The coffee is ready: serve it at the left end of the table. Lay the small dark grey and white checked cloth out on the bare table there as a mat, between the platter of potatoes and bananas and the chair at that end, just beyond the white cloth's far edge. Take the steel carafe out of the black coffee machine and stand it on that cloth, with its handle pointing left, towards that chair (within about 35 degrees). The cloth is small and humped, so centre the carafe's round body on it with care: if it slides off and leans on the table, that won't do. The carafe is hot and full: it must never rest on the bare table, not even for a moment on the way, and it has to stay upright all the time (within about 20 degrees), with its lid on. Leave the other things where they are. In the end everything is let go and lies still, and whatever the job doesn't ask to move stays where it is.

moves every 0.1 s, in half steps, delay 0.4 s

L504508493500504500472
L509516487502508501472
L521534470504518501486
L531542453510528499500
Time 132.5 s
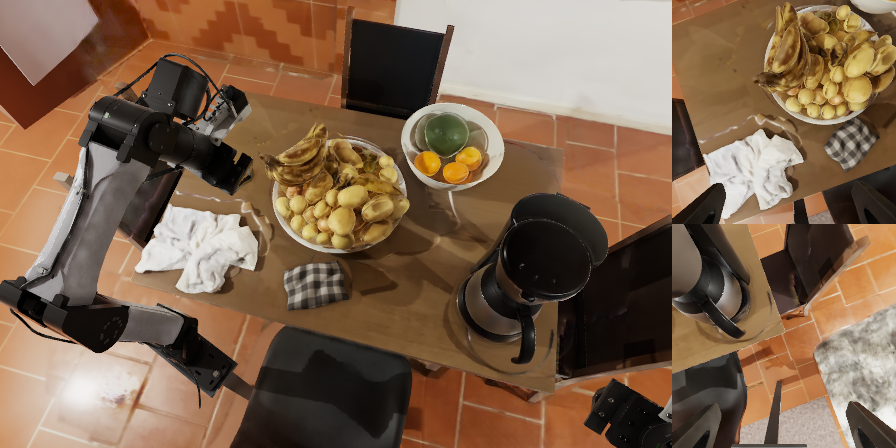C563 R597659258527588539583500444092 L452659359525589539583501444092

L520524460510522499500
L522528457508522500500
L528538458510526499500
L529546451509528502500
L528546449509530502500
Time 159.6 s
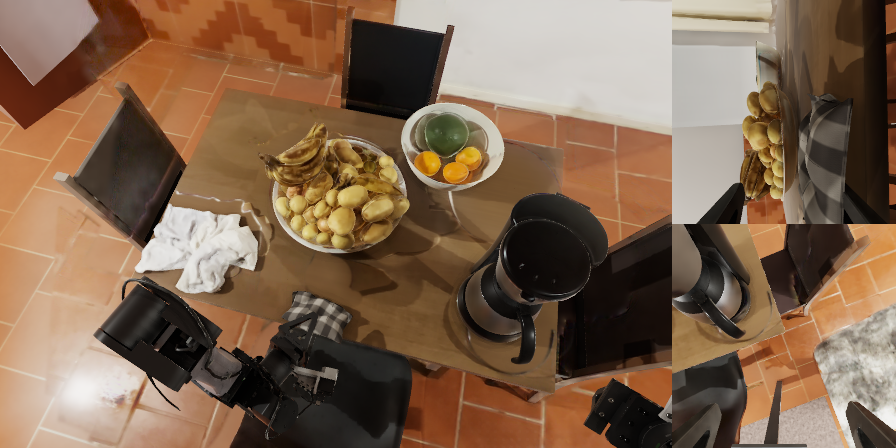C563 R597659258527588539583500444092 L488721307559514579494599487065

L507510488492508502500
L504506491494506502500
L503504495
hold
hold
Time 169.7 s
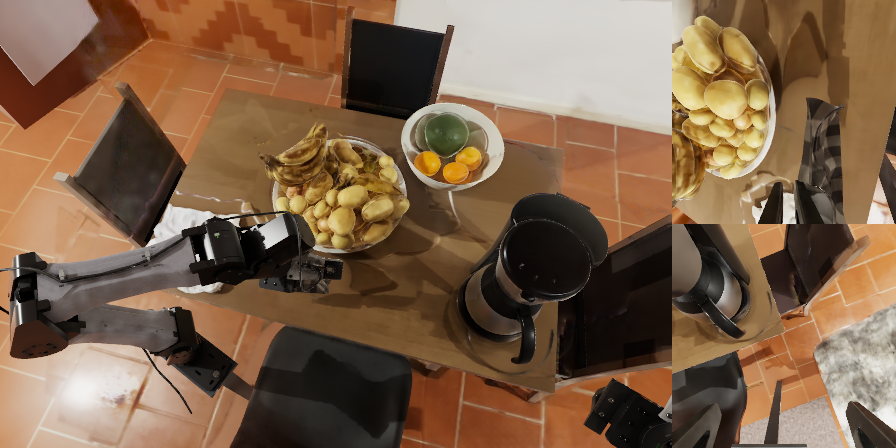C563 R597659258527588539583500444092 L483695329534587536488542410010

hold
hold
hold
hold
hold
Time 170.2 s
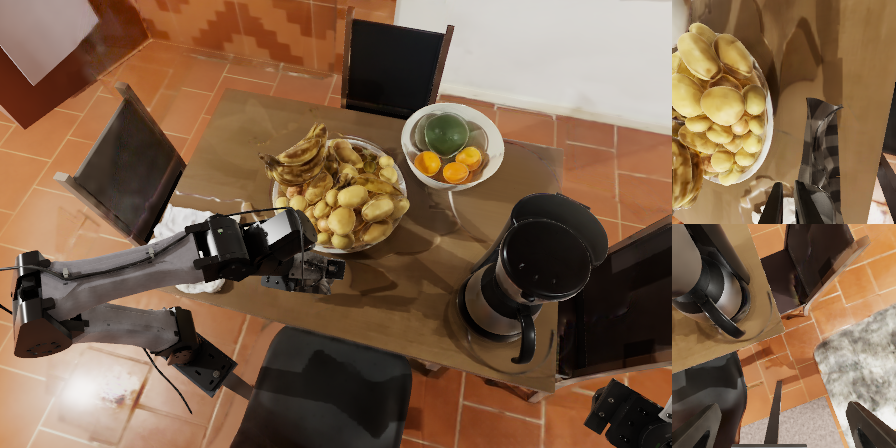C563 R597659258527588539583500444092 L484695328535588533485540410010

hold
hold
hold
hold
hold
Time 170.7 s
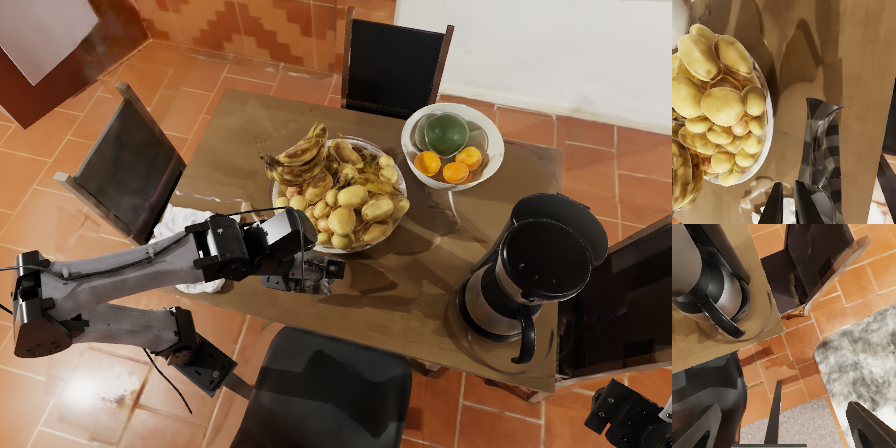C563 R597659258527588539583500444092 L484695328535588533485540410010

hold
hold
hold
hold
hold
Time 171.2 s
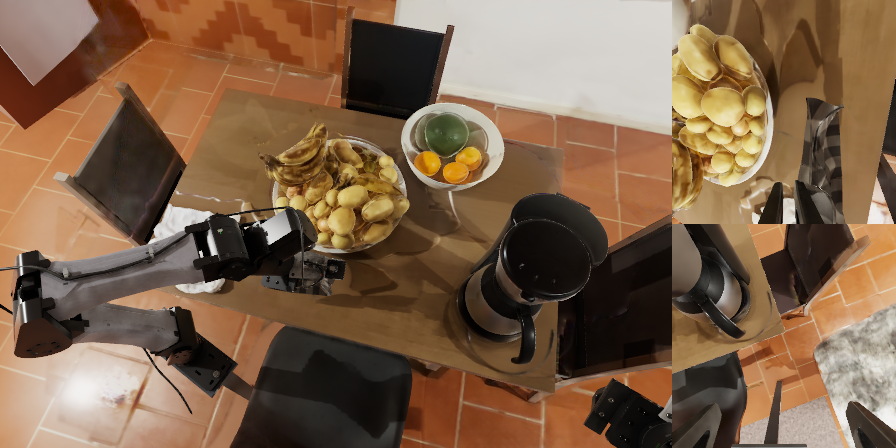C563 R597659258527588539583500444092 L484695328535588533485540410010

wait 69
R500500500500500500464 L488500509500498500492
R500500500500500500464 L476498521
R499504502502498499483 L456496536500496500492
R499508504504494499500 L441494542500498500492
R497512505506494500500 L439494535500500500492
R491518504510488499500 L438502531499504502492
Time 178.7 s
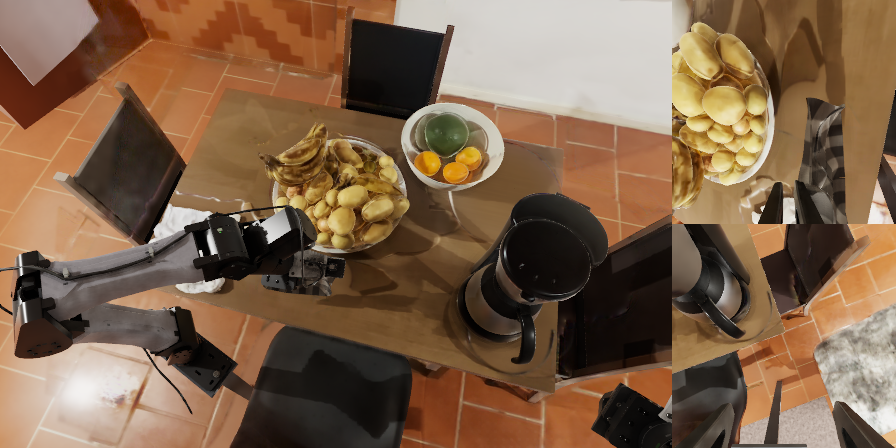C563 R597659258527588539583500444057 L483695331534588535488540409010

R489522507514484498500 L436508531497506505492
R486526508516478498500 L430510535497506505492
R485518506510482499500 L454510514497510503492
R484522508513478501500 L456508513497510503492
R487528514518476499500 L449508519494508502492
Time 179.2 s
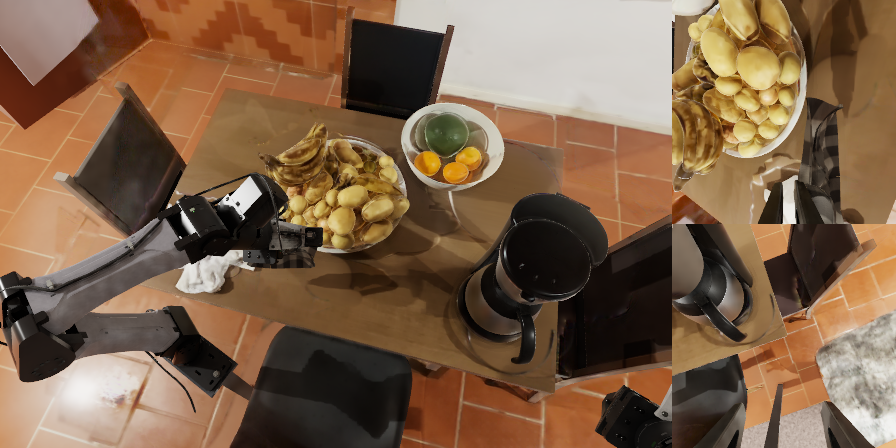C563 R597662259526586543584502446057 L471691343532586540498542409010

R483536515520472499500 L438504533496506501492
R480524511515476500500 L463502518498510501492
R480522511516476500500 L468500521498512499492
R483526515520474497500 L462496530498510499492
R481534515522472498500 L449494544498506499492
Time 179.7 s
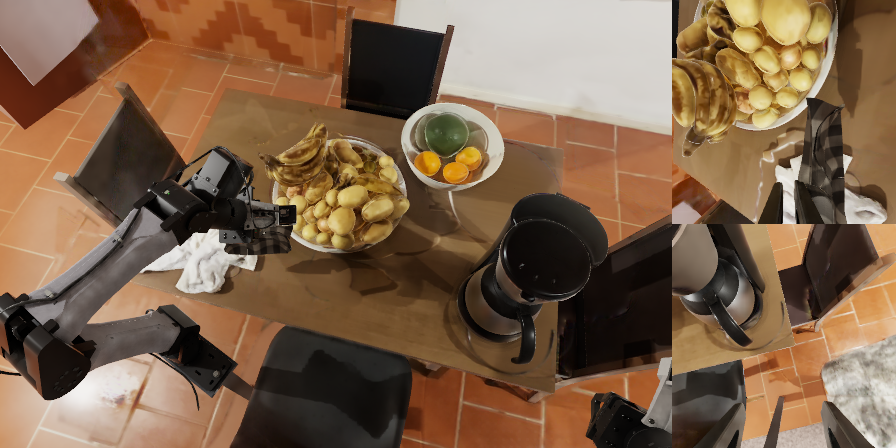C563 R597669261522582554590505456057 L457692352528587541503542409010

R480524511516476500500 L472496526498510499492
R481522513518474499500 L476498529499512498492
R481524515522472496500 L473498540501512496492
R479532516524470498500 L463498555501510496492
R475534517524468498500 L467500564501512496492
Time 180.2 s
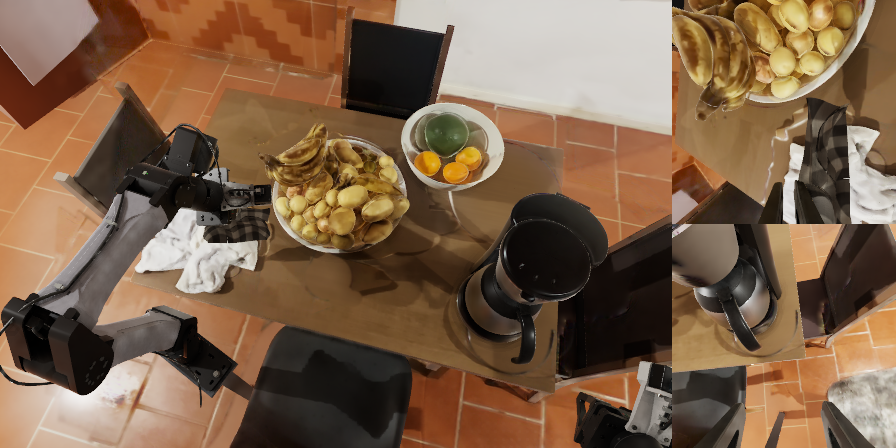C563 R595675263514576563594509468057 L447691361526588541505541409010

R476532519524468498500 L472498567503514495492
R476530519526468497500 L475498571505514495492
R478518512520476499500 L487498545505514495492
R478522512519474501500 L487498547504514493492
R481528515521474501500 L483498554504514493492
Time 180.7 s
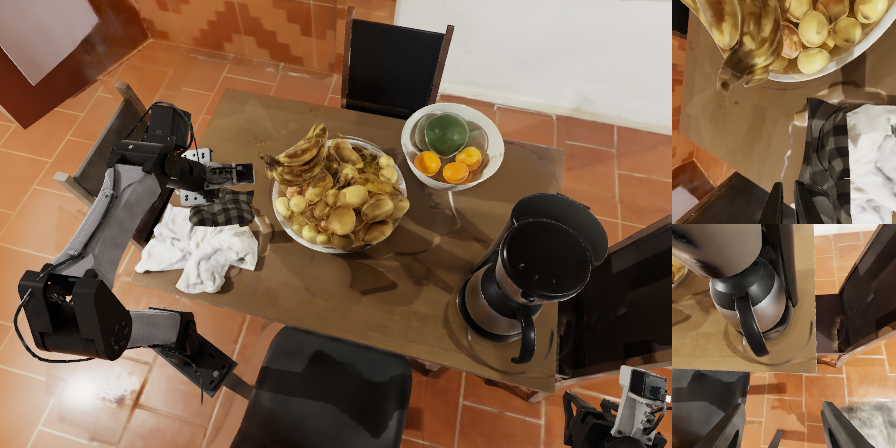C563 R594683266505567574598510484057 L437691373526588540506540409010

R482540517523470500500 L475500571504512493492
R482530511517476502500 L487504547502512493492
R482526511519476501500 L492504548506514492492
R485526512522474498500 L492504558508514490492
R481538513525472502500 L484508574510514489492
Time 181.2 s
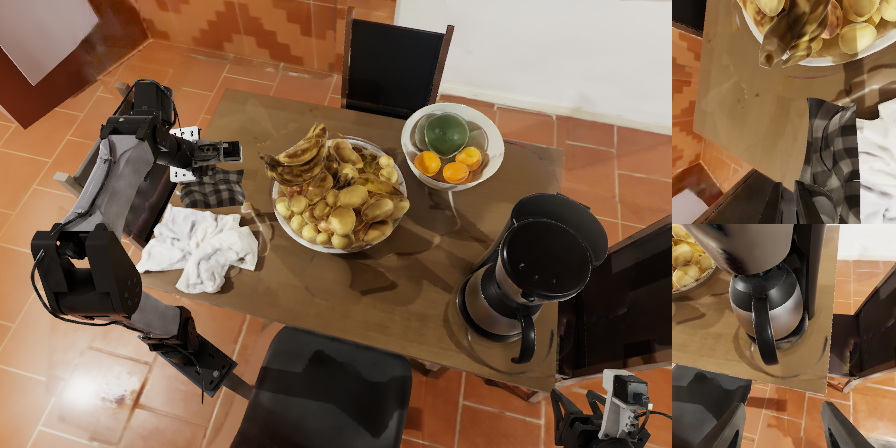C563 R592689269495558581600509499057 L430692386528587542505542409010

R482528509519478501500 L494512547504512491491
R482522509519480501500 L498514546505514488492
R484520510520480499500 L499512558509516487492
R484530510521478501500 L492518574512516484492
R485522504515482502500 L500518548507514488492
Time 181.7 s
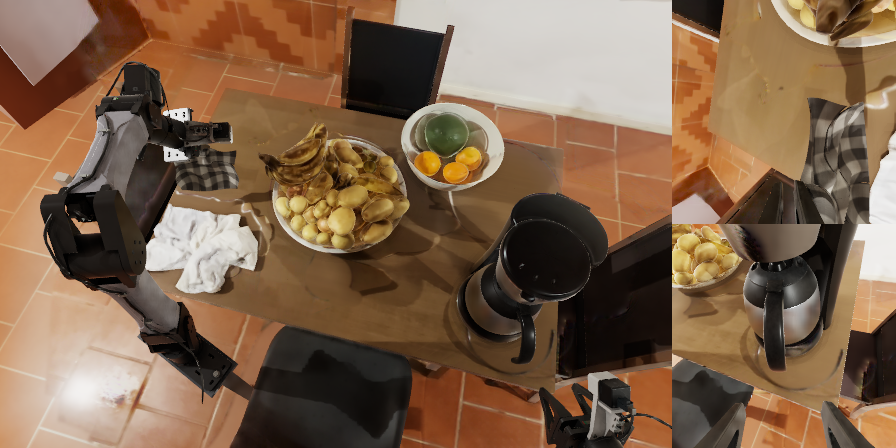C563 R591696271483549585599508515057 L425694400532584544504545411010

R486512504515486502500 L508518547505514488492
R488506503515488500500 L514514561507514488492
R488510503513488503500 L511520574509512487492
R490510501509492504500 L512522545503510489492
R492506500507494502500 L516520537500508492492
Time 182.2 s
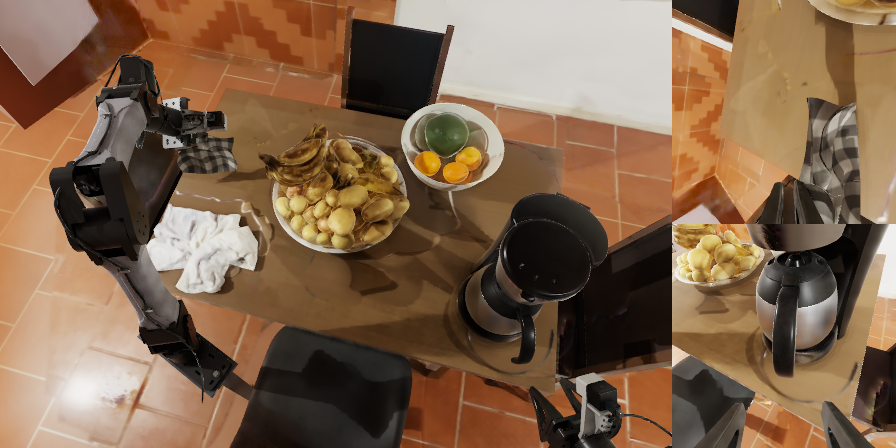C563 R590700273476543587597506524057 L423697411537581546502549413010

R493502498507496502500 L518510539502508493492
R493502498505496503500 L521514540500508494492
R493502498505498503500 L523520531498506492492
R495502497505498505500 L523520523496506493492
R495502497 L527516516496506493492
